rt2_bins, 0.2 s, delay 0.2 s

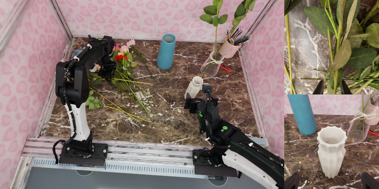R 254 -209 157, 92 2 -39, 3 -100 2, 91. L 370 233 83, -5 -4 -100, 97 -25 -4, 26. Camera -122 28 871, 46 3 -89, 6 -100 0

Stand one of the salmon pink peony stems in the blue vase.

0 128 128 128 128 128 128 0 128 128 128 128 128 128 185
